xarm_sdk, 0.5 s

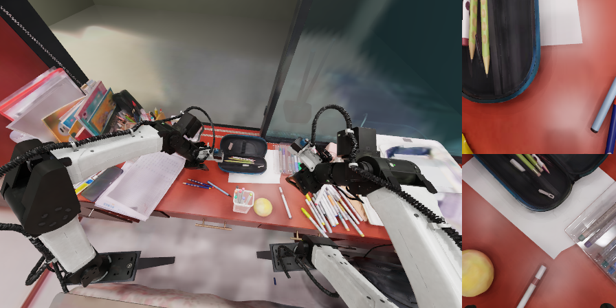R 230 -303 193, 45 29 -85, 61 -79 5, 73. L 331 1 91, 5 -48 -88, -97 17 -14, 46. Camera 17 -62 637, 55 -6 -83, -5 -100 4
right.set_servo_cartesian([230.2, -303.3, 192.6, 176.5, -32.1, 39.7])
right.set_gripper_position(664)
left.set_servo_cartesian([330.7, 1.2, 90.9, -170.7, -27.2, -104.3])
left.set_gripper_position(420)

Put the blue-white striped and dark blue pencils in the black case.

right.set_servo_cartesian([264.2, -359.2, 204.9, 174.5, -38.6, 25.0])
right.set_gripper_position(667)
left.set_servo_cartesian([296.8, 69.7, 80.8, -172.5, -30.7, -106.8])
left.set_gripper_position(423)
